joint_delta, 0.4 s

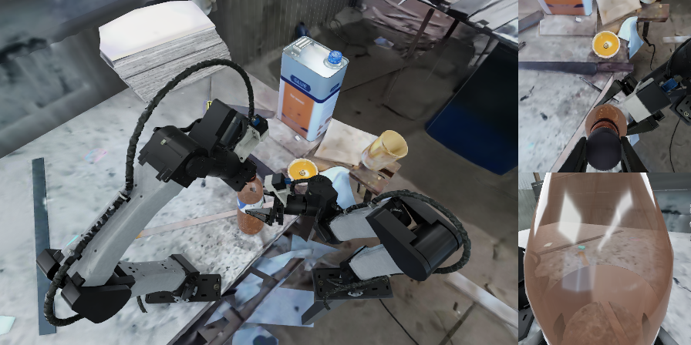R joints 33 79 11 62 -46 -1, 190 39 155, 18 98 -8, 98 -18 -7, 68. L joints -42 67 85 -74 2 2, 194 48 299, 39 -40 -83, -71 -71 1, 30. Camera -166 34 853, 54 -2 -84, -4 -100 0

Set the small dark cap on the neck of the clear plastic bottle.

R500500500500500500495 L500489457533500499496
